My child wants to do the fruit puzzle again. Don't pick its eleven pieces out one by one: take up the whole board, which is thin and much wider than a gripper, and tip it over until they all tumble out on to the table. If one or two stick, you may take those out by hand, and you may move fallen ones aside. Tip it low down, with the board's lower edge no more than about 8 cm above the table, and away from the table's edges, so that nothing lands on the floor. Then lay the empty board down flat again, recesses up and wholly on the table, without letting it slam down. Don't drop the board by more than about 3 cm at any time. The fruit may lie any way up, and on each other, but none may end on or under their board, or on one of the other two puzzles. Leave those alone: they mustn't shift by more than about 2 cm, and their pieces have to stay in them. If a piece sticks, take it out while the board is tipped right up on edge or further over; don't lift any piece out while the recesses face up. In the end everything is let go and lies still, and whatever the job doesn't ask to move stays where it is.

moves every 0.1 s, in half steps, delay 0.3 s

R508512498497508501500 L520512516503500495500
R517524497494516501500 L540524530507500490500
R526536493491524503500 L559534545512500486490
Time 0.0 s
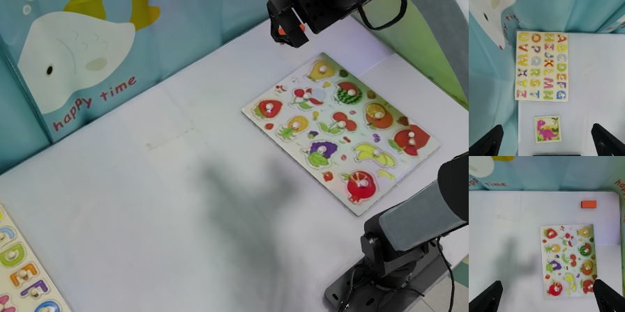C559 R525633383471589536577499564095 L421633294471589536577500563095

R532536492491530506500 L564530548516496487490
R533532494493532507500 L563526552521494487494
R522520496497524505500 L542512541518492491500
R521520497497524505500 L540514544518492491492
R524526497494526506500 L544516549519492489492
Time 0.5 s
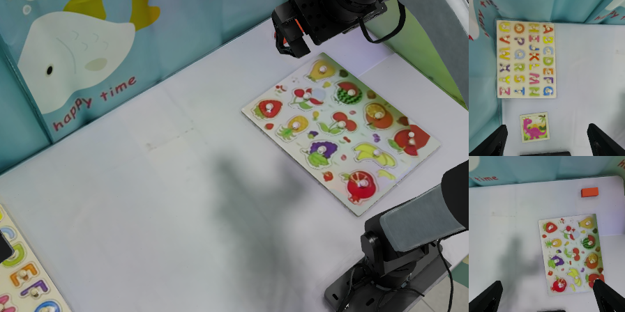C559 R529640381475591533583502556095 L431640300479590538579493561086

R531534494492532504500 L558526556519494486495
R525524495495526504500 L541514542517494490500
R524522497497526505500 L542512545519492489493
R526526498496526507500 L544516549521492487493
R531534494492530504500 L561524556522494486500
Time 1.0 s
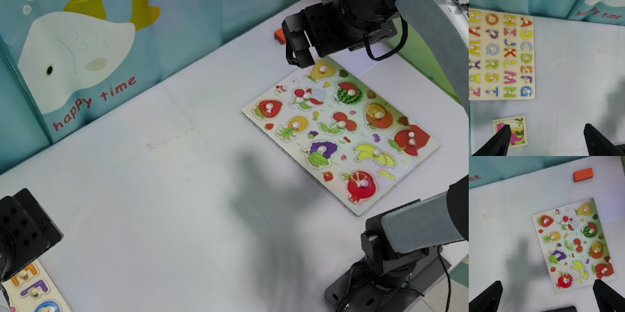C559 R533646380478592532590506543095 L442647308487589543577483561078

R522524496495524504500 L542514545518494488500
R521524495494524506495 L541510550519492489492
R525526495494526506495 L544510553521492487492
R532534492492530504500 L560522557522494486500
R522524493495524504500 L542514545518494488500
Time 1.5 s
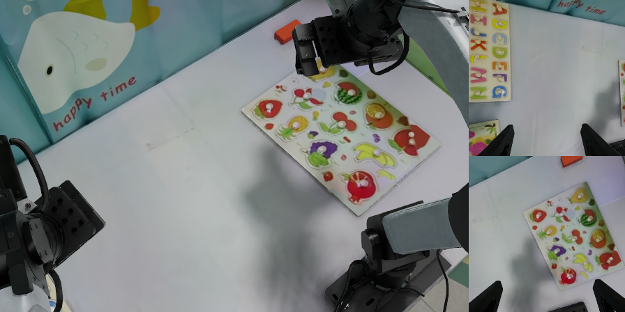C559 R537652379481593531595509530094 L452653315493587548575472560070

R522524493494524506500 L540510548521492487493
R523528494494526506500 L545508555523492487493
R530536491492530504500 L561520560522494486500
R522528493493524503500 L544512549518494488500
R521524495495524504500 L539510553519492489492
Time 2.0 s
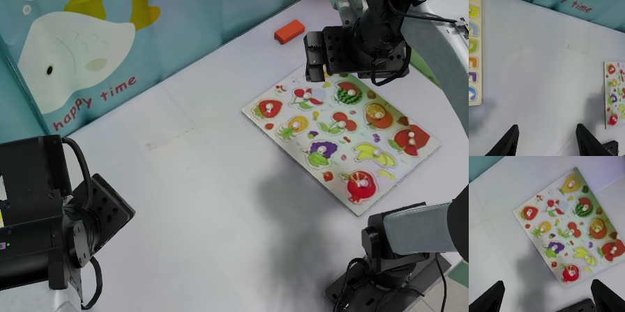C559 R542658379484594529598512515090 L461659322500584554571462559060

R523526494494526506500 L541516557521492487492
R530536491492530504500 L557526562520494485500
R523526491492524504500 L542518552515494488500
R520526492494524506500 L540512556518492488493
R522528493494526506500 L545512559521492487493
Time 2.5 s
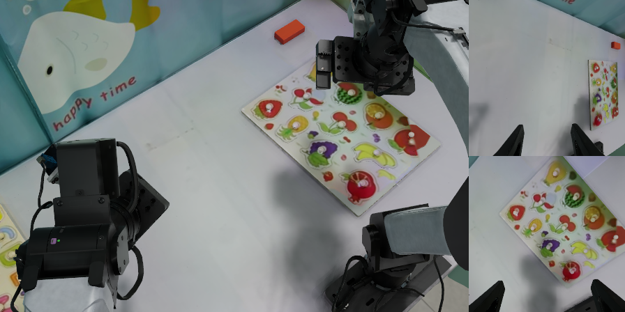C559 R546665378487596526599514499090 L473665330508580560568452556051

R527538489491530506500 L558522564522494486500
R520528492492522504500 L543516551518494488500
R519526493493522503495 L541512554521492487494
R520528492492524504495 L545508559523492484494
R527540489489530505500 L559518566523494484500
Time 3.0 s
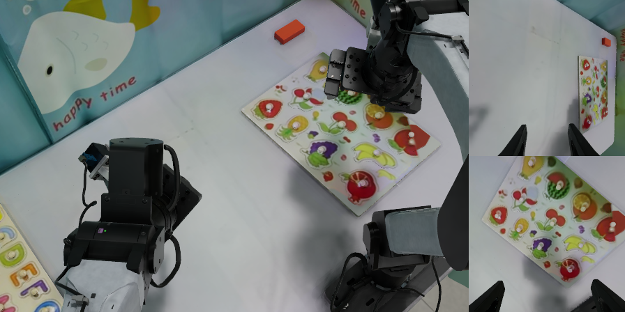C559 R551671376490597523597515483090 L484673338514576564563444553045

R519532489492524504500 L546514553519494486500
R518532491492524504500 L545510555521494487500
R520534492489524505500 L548506557523492484500
R527540489488528507500 L560516565524494482500
R519532489489522505500 L546512550519494486500
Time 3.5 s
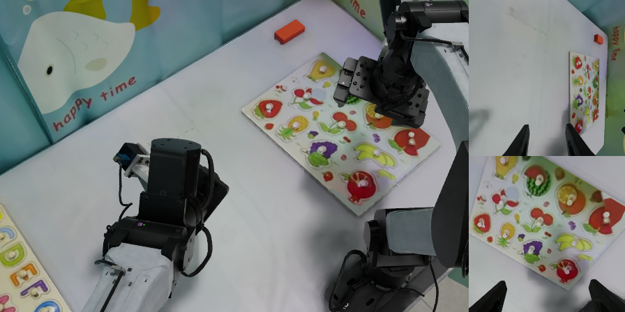C559 R555677375491597521594515469086 L493679345519571568558436550040

R515534488489522505500 L545510552520494485500
R516534491491524506500 L550504558523494484500
R523544487488530507500 L563514564524494482500
R518534488488524507500 L550508551519496486500
R515532488488522507500 L551496556523494484500
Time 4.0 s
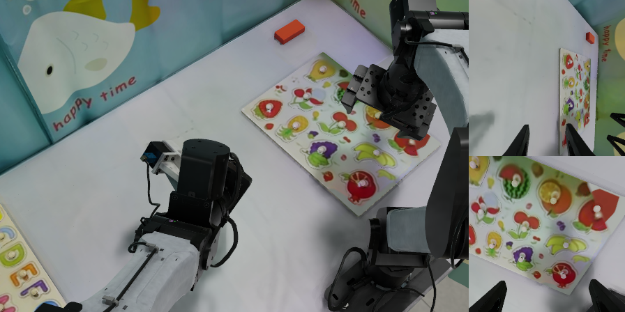C559 R560683375493598518589514456086 L503685353524564573551428546040

R516534491490524508500 L553484567528494480500
R519540486488526507500 L563490574528494480500
R515534486488522507500 L553490560524496482500
R511528488491520506500 L546484553523494484500
R509524490493518507500 L540478551523494484500
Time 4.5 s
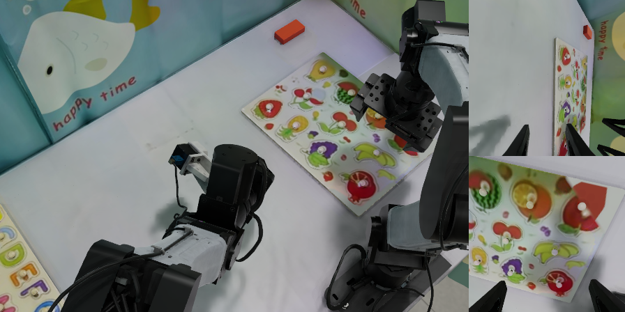C559 R564689374494599514580513442086 L513694360528558576546422543040

R508524488491518506500 L539480550522496486500
R506522487491514506500 L534486542518496488500
R503518488491512506500 L530486535517496490500
R503516485492512504500 L525484531516496491500
R502514487492510504500 L524484528514496493500
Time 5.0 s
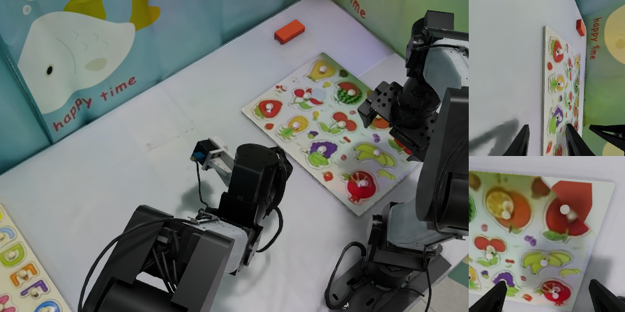C559 R568694373494599511573512433086 L521697367531551580539416538040

R500516486492510504500 L521484529513496492500
R501516484492510504500 L523486527512498493500
R501516484491510506500 L521488526512498493500
R501512484492508504500 L517488521511498495500
R497510486492506504500 L513486516511498495500
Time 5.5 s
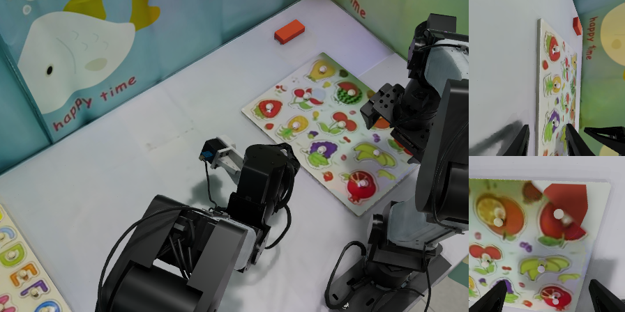C559 R569696373494599510570512430086 L524698370532547582536414535040

R496506485494504506500 L512484515509498497500
R496506485494504506500 L510482514509498497500
R494506484494502506500 L510486514507498497500
R494506484492502504500 L510486514507498497500
R495506487495502504500 L507488512507498497500
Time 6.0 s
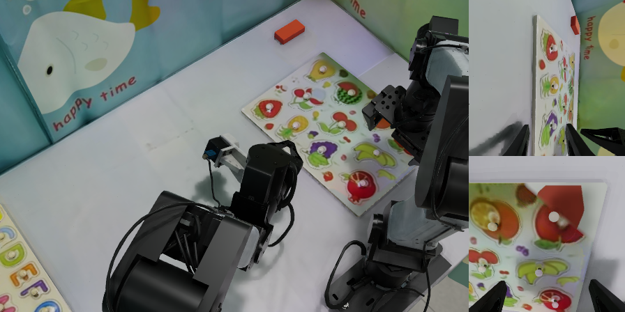C559 R570697373494599510568512428086 L525699371533545583535413534040

R495504489495502504500 L503492507
R497502491 L501498503
R499500494
hold
hold
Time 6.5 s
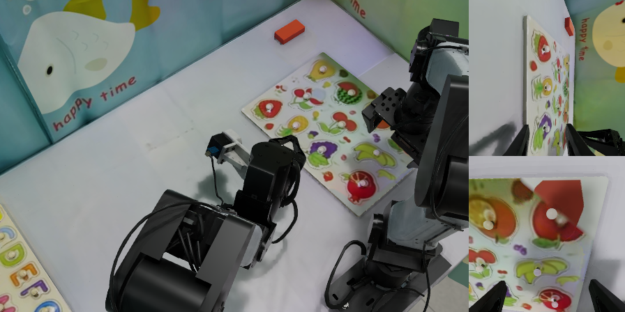C559 R569698372492599509567512427086 L526697373533542584534411531040

hold
hold
hold
R503510492502500497500
R506524480505500496500
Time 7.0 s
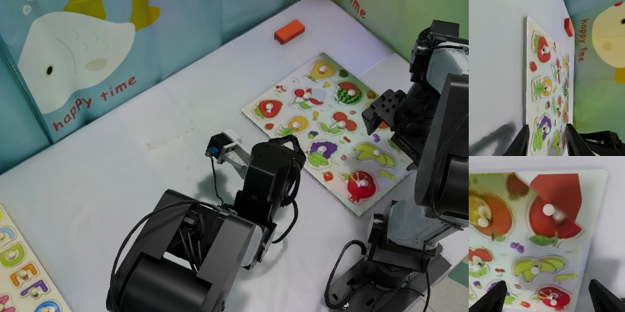C559 R569698371491599507567511427086 L526697373533542585533411531040

R505536482505500496500
R507538493506498494500
R507530512509496494500
R508526517509496494500
R505516513508496496500
R505510511507496497500
R504506508505496496494
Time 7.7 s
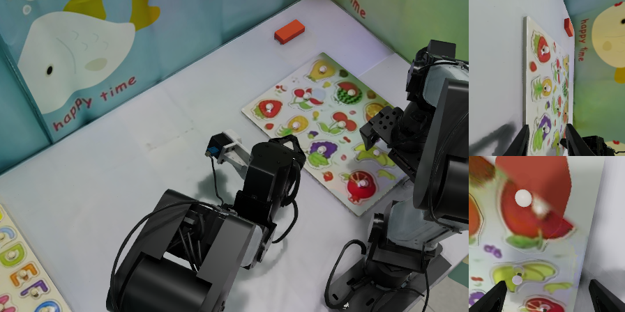C559 R569704367491599506566511425086 L526697373533542585533411531040

R504506508505496496494
R504504508505496496488
R504504505504496498488
R503504507504496498488
R501504506504498498488
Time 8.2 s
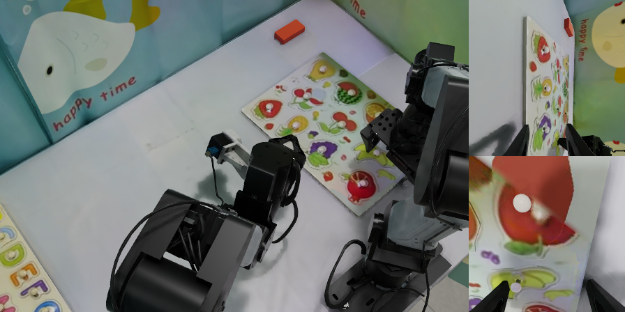C559 R569706368492599507566511425079 L526697373533542585533411531040

R501504506503498499488
R501502506503498499488
R501502506503500499494
R501502506503500499494
R502502504503500499494
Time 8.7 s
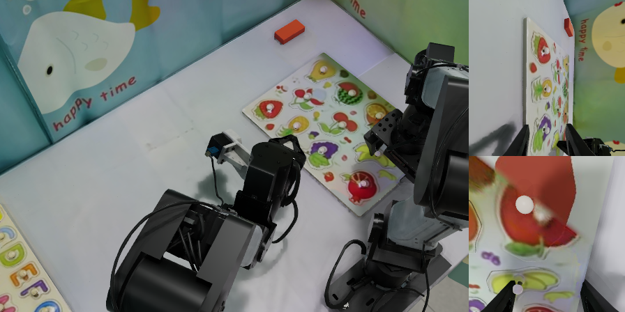C559 R569706368493599507567510426066 L526697373533542585533411531040

R502502504503500499504
R502492504499500497500
R502480504499500494500
R501460506491500489500
R500442507484500484500
R500424510480500479500
R498418506477504477500
R501438496482506483500
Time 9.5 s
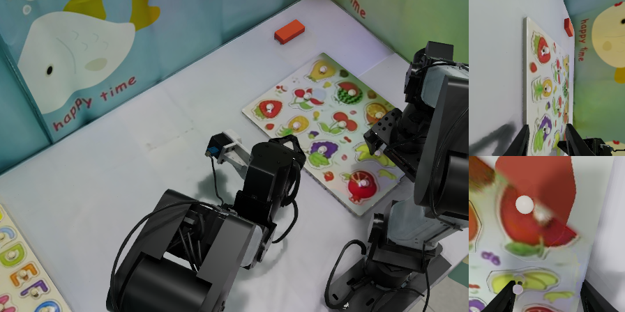C559 R569704368494600506567508427066 L526697373533542585533411531040

R501458491488508489500
R503476485492508494500
R505478489493506496500
R506478494496504495500
R506478494496504495500
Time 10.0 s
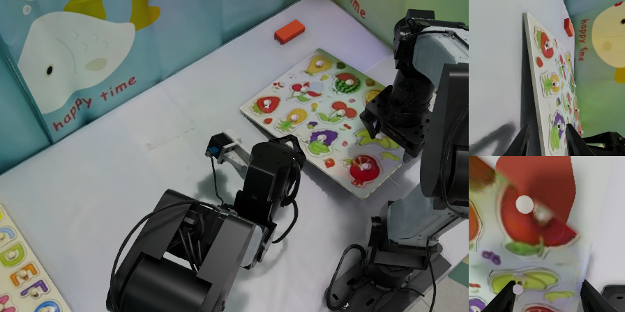C559 R568696371503600498569496427066 L526697373533542585533411531040

R505482496498502496500
R503488499
R500492500
R499496502
R498498503
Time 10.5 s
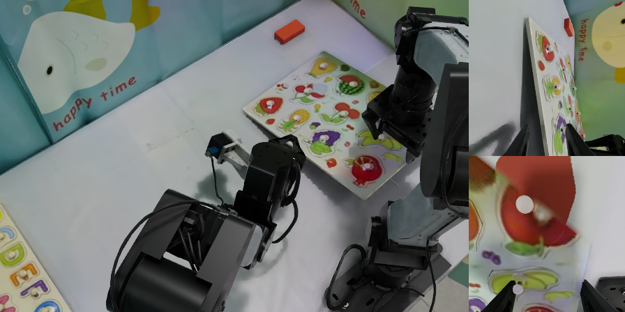C559 R569694370504600495567493426066 L526697373533542585533411531040

R499498502
hold
hold
hold
hold
hold
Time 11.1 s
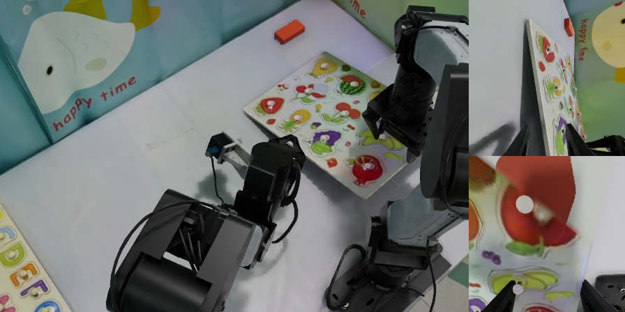C559 R569693369505600494567492426066 L526697373533542585533411531040

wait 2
L508500496504498501500
L517500490508496503500
L519510501508494503500
L512518515507494500500
L508514546506492499500
L509498569506492499500
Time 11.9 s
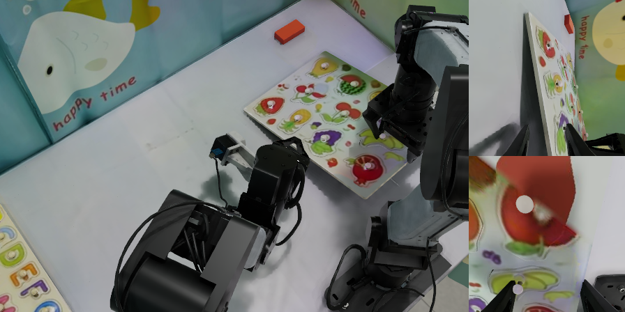C559 R569693369505600495567493426066 L529698372533542585534411531040

L506492559506494499500
L498496539502494501500
R500502500498502503500 L488504514
R501504498497502508500 L486500507500496500500
R506510499494502520500 L485484504506496494500
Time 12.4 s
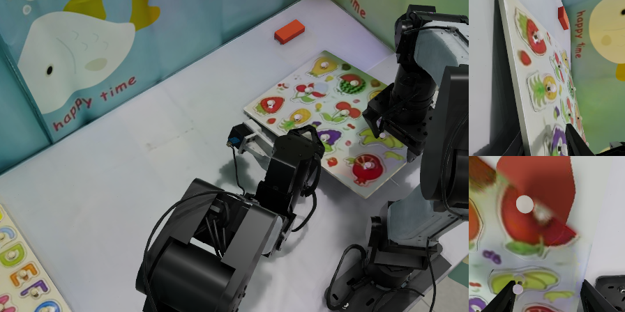C559 R569693370505600496567493426066 L535699380534538586533410527040

R506516499492502533500 L485470504509496490500
R508522498490502544500 L485456504515496486488
R504524498491502549500 L484446502517496482488
R498520496491500542500 L483448500517496482483
R493516493493498536500 L483448503516496484489
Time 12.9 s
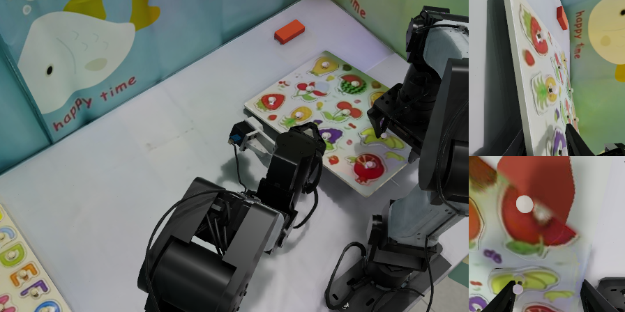C559 R570694370496600495566499425066 L535698381534537586532409526037

R488508492493496524514 L482452505513496487486
R488502492495496518500 L481462504511496491492
R488496492494498513515 L481466504510496492494
R493496488492500509506 L481462507512496493500
R496484488490500508500 L481460507512496493500
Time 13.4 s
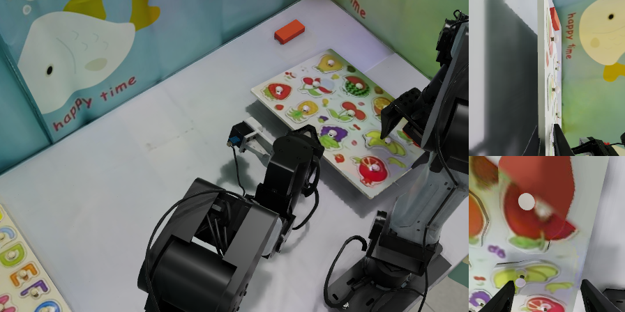C559 R572698371477597493564510424074 L536696381536532588527406523012

R501474488488500507500 L481466507511496495500
R502470487488502507500 L482468505509496497500
R501474484488502507500 L481468504509496497500
R498480477486502507500 L482470505508496498500
R497482479487500508500 L487472505507496497500
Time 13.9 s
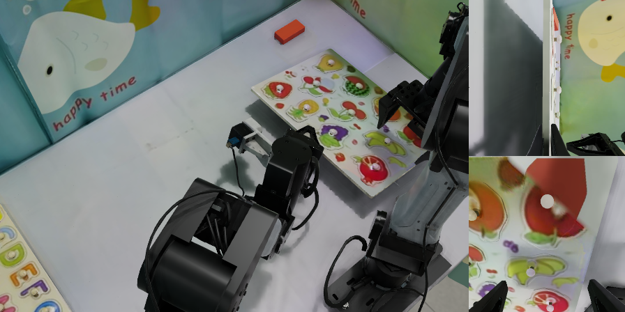C559 R572694373475597495565513426084 L536696381536530588525406522009

R498482482488500507500 L491472506506498499500
R498482482488502507500 L495478504
R498482482488502507500 L499486502
R498488482488502507500 L502494501
R496494481488502507500
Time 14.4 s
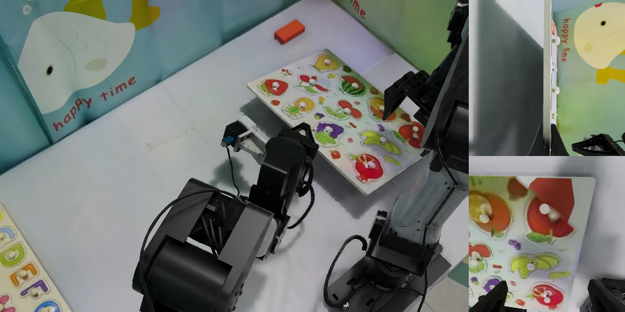C559 R573690374475597495565513425084 L533693381536528589523405520007

R495498479488502507500
R496500481488502507500
R496500481489502505500
R497500483489502505500
R497502486491500506500
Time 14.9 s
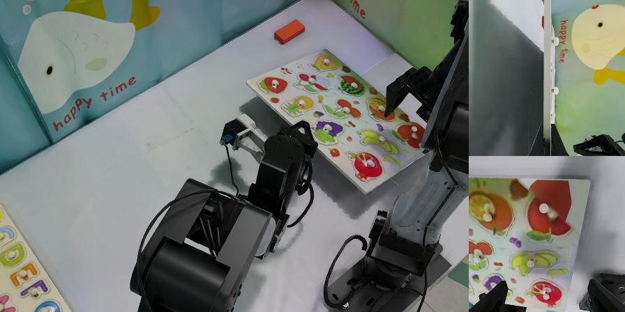C559 R574688374475597494565513425084 L533692381535527589523405520007

R497502491492500504500
R497504493
R498502496
hold
hold
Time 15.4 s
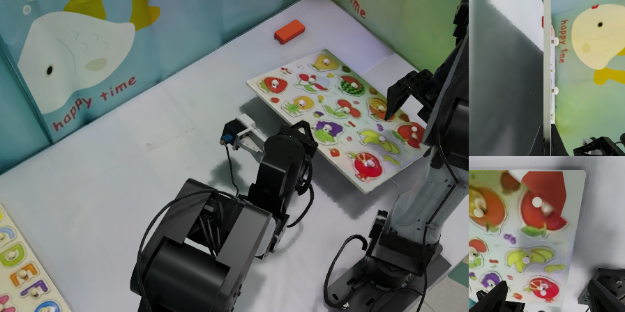C559 R573688372472596490564511424084 L533692381535527589523405520007

hold
R492524502503504499500
R485546504503506499500
R483558500503506499500
R484556502503506499500
R491540506504504498500
